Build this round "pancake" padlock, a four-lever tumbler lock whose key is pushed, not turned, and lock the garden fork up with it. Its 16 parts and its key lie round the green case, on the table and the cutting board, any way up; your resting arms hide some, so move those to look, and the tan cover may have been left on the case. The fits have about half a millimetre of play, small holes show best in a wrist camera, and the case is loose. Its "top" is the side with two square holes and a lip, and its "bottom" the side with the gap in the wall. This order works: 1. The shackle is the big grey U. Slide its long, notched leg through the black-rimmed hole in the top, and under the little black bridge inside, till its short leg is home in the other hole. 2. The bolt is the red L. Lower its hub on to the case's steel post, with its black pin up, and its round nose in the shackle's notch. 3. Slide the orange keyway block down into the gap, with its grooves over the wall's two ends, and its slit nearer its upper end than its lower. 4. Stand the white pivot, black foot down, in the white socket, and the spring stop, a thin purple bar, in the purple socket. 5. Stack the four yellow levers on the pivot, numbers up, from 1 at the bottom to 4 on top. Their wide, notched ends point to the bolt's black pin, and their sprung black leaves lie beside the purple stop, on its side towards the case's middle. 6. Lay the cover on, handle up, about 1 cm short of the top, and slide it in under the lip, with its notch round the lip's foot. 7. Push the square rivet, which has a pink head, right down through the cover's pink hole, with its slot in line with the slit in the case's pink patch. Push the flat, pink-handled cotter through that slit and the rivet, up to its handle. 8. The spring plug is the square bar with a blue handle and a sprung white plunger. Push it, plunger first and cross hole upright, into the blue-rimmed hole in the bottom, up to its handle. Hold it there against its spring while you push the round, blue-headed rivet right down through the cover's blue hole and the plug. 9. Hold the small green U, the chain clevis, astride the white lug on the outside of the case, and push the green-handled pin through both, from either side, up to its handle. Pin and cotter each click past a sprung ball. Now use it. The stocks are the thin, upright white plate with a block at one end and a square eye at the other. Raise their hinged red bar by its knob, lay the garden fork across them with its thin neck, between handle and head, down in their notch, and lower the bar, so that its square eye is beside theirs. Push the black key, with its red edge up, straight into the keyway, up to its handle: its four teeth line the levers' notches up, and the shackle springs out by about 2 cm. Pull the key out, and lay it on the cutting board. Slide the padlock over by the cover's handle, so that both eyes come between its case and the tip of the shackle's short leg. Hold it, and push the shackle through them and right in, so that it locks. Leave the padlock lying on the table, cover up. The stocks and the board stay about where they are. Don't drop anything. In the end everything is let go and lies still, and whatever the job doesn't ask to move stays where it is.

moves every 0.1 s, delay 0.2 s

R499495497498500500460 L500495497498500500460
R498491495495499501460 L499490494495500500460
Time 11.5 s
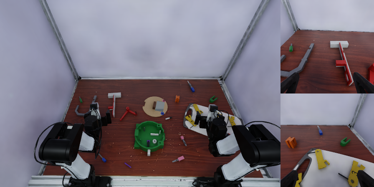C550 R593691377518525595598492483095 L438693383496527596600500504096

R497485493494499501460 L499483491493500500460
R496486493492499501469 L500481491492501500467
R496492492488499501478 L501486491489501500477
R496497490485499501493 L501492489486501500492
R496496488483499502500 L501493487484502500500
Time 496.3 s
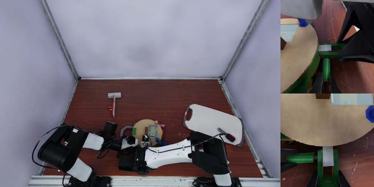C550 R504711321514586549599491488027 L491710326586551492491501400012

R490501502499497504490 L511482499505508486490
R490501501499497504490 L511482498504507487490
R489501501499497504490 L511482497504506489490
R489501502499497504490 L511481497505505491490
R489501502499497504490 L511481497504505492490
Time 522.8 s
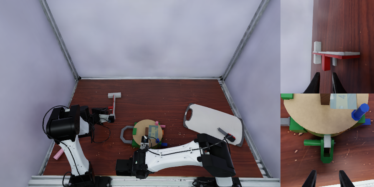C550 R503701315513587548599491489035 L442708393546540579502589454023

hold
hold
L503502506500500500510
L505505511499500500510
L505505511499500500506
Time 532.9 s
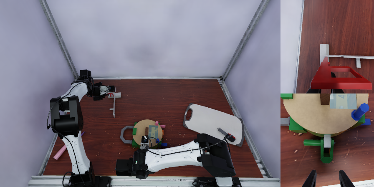C550 R503701315514587548599491489035 L444690411548574547505551414017

L500499501501500500508
hold
hold
hold
hold
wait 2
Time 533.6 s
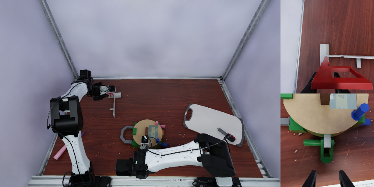C550 R503701315514587548599491489035 L444690411548574547505551414030

hold
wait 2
L496495495
L492490492
L486479485
L482469479
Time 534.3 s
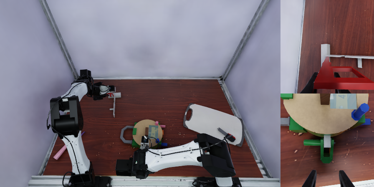C550 R503701315514587548599491489035 L444690411548574547504552415030

L476452477500493497500
L475439478500487495500
L478440480499481493500
L479448480496477490500
L478462479493474489500
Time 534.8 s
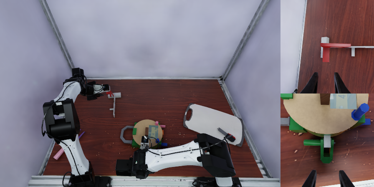C550 R503701315514587548599491489035 L436678405544574551512551415030

L475471479491473488500
L475476478491472488500
L476477477491471488500
L477479475492471488500
L477482474492471487500
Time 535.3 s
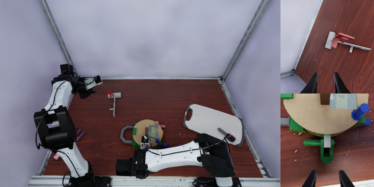C550 R503701315514587548599491489035 L429668400536574557542542420030

L477485474492471487500
L478487475492471487500
L479488474492471487500
L480489473493471487500
L480490473494471487500
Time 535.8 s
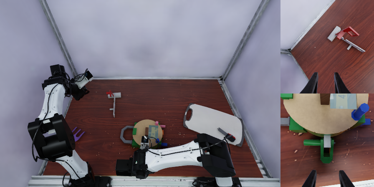C550 R503701315514587548599491489035 L422662393527574561571528435030

L480491473494471487500
L481491474495471487500
L481492474495471486500
L482494473495471486500
L482495473495471486500
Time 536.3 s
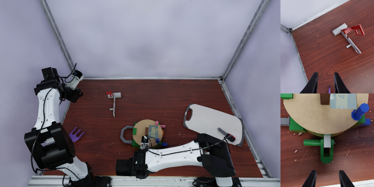C550 R503701315514587548599491489035 L415659385517576563591513460030

L483496473496472487500
L484497474496472487500
L484497474497471487500
L485498474497471487500
L489498479498478491500
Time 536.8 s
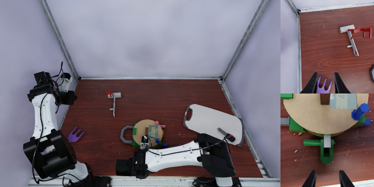C550 R503701315514587548599491489035 L410659378509577563599497490030

L489498481499480491500
L490499482499481492500
L489499482499481492500
L492498485499485495500
L493497487500487495500
